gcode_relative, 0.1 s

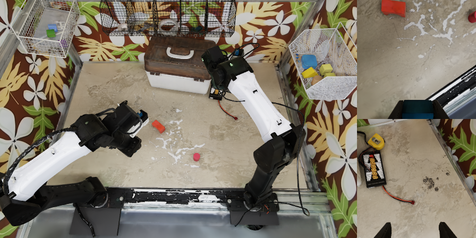R 377 -224 272, 49 -44 -75, -44 -87 22, 53. L 158 144 204, 23 -22 -95, -59 -81 4, 29. Camera -134 -34 925, 48 3 -87, 2 -100 -2

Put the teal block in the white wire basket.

T1 G91 G1 X-2.3 Y12.4 Z-6.8 A0.2 B1.4 C3.0 S53.8
T2 G91 G1 X9.4 Y8.6 Z7.8 A-0.6 B-1.2 C2.5 S0.0
